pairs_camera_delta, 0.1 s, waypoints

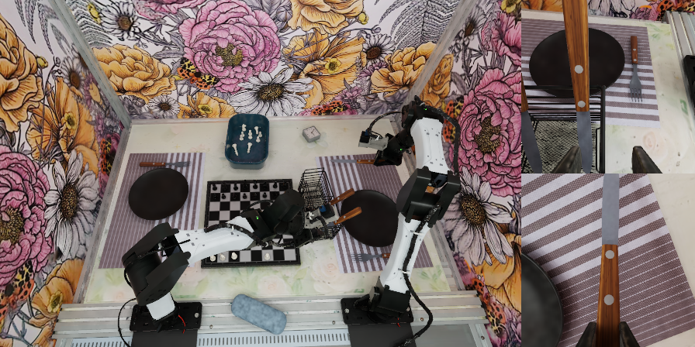R 406 -42 993, -26 44 86, 35 -79 51, 18. L 176 159 821, 84 20 51, 14 83 -55, 37. Camera 927, 0 -53 -85

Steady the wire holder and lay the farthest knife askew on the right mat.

R: position x=+0 y=+1 z=+1 rotation rx=+0.1 ry=-0.2 rz=+0.4 grip=-6 | L: position x=-1 y=-17 z=-19 rotation rx=+1.5 ry=+0.5 rz=-1.5 grip=+1
